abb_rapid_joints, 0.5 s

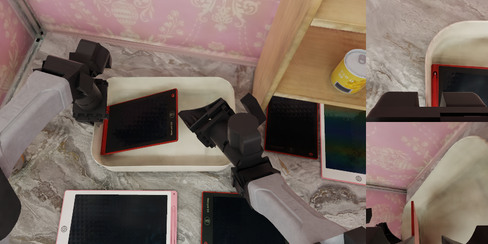R joints 29 126 78 28 -12 65, 485 45 99, 71 62 -34, 0 -47 -88, 43. L joints -6 127 108 -58 -8 -16, 442 271 66, 24 12 -96, 20 -98 -7, 4. Camera 165 -6 775, 42 8 -91, 19 -98 1
T_ROB_R: MoveAbsJ [29.1,125.8,77.5,28.2,-11.8,64.9], vmax, fine, tool0;
T_ROB_R: g_MoveTo 43.2;
T_ROB_L: MoveAbsJ [-6.0,126.7,108.0,-58.3,-8.3,-16.1], vmax, fine, tool0;
T_ROB_L: g_MoveTo 4.5;

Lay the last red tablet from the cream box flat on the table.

T_ROB_R: MoveAbsJ [31.3,123.3,74.9,39.8,-16.4,80.0], vmax, fine, tool0;
T_ROB_R: g_MoveTo 58.2;
T_ROB_L: MoveAbsJ [-7.5,126.9,108.0,-58.3,-4.7,-16.4], vmax, fine, tool0;
T_ROB_L: g_MoveTo 0.0;
